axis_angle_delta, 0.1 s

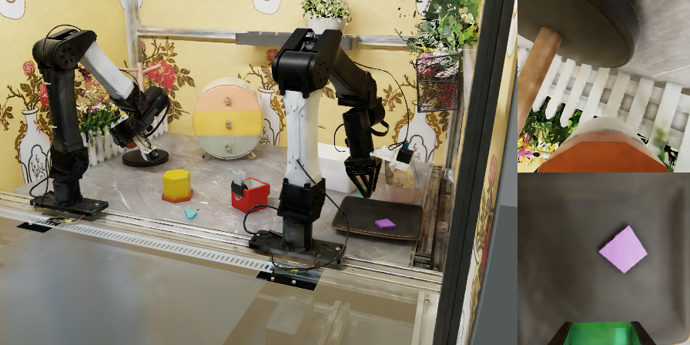R 225 -414 86, -4 -25 -97, -100 7 2, 43. L 342 368 109, 47 73 -50, -88 35 -32, 70. Camera -887 -568 528, 87 34 -34, 37 -93 0

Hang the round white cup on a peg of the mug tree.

right position: 0.0 0.0 0.0; rotation: 0.33 0.94 -0.03 0.1; gripper: 3.6
left position: 0.8 -0.1 -0.1; rotation: -0.66 -0.68 -0.31 0.3; gripper: 5.8
